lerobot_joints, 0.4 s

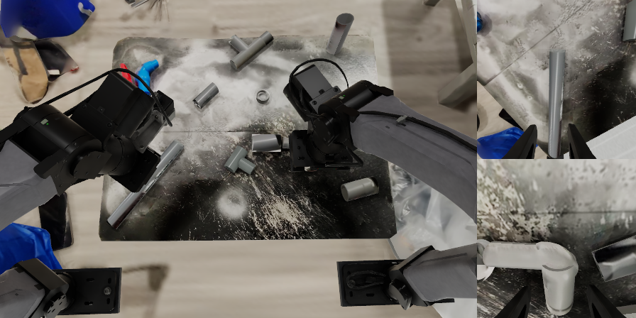R joints 31 96 58 -52 1 32, 231 -165 25, -1 -1 -100, -1 -100 1, 59. L joints -38 78 58 -57 1 -1, 217 148 103, 16 -13 -98, -60 -80 0, 33. Camera 56 -4 712, 26 -2 -97, -3 -100 2
{"right_j1.pos": 31.1, "right_j2.pos": 96.0, "right_j3.pos": 57.7, "right_j4.pos": -52.0, "right_j5.pos": 0.7, "right_j6.pos": 32.0, "right_grip.pos": 64, "left_j1.pos": -37.6, "left_j2.pos": 78.5, "left_j3.pos": 58.4, "left_j4.pos": -57.1, "left_j5.pos": 0.9, "left_j6.pos": -0.7, "left_grip.pos": 35}

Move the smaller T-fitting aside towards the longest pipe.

{"right_j1.pos": 30.0, "right_j2.pos": 88.2, "right_j3.pos": 76.8, "right_j4.pos": -75.9, "right_j5.pos": -1.2, "right_j6.pos": 30.6, "right_grip.pos": 65, "left_j1.pos": -37.6, "left_j2.pos": 78.5, "left_j3.pos": 58.4, "left_j4.pos": -57.1, "left_j5.pos": 0.9, "left_j6.pos": -0.7, "left_grip.pos": 35}
